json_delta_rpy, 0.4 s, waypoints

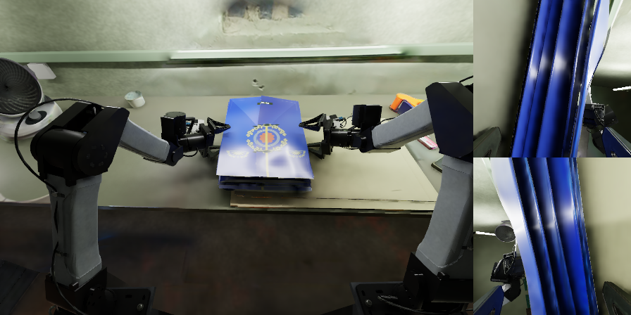R 466 -206 65, 45 83 -32, -15 -28 -95, 92. L 481 70 60, 47 -83 -30, 14 -27 95, 92. Camera -50 10 554, 66 3 -75, -1 -100 -5

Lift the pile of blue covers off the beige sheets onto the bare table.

{"right": {"position": {"x": 6.4, "y": 16.9, "z": -1.0}, "rotation": {"roll": 0.2, "pitch": 0.0, "yaw": 0.4}}, "left": {"position": {"x": 2.5, "y": -19.7, "z": -0.5}, "rotation": {"roll": -0.2, "pitch": 0.7, "yaw": -0.7}}}
